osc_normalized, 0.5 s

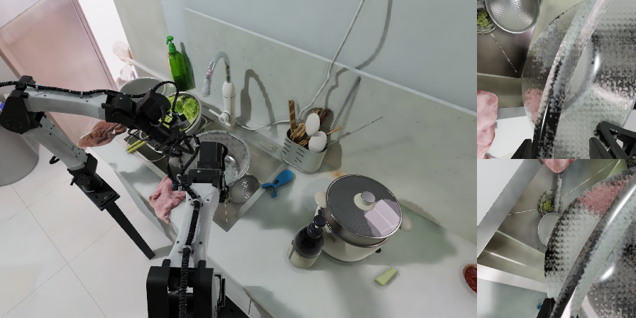R 232 -122 151, 39 35 -85, 63 57 52, 11. L 258 30 171, 31 -62 -72, 29 -66 69, 45. Camera -53 -462 812, 48 41 -77, 64 -77 -1

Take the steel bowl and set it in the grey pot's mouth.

[-0.002, -0.001, -0.001, 0.000, 0.000, 0.000, 1.00, 0.003, 0.003, 0.000, 0.006, -0.002, 0.009, 1.00]
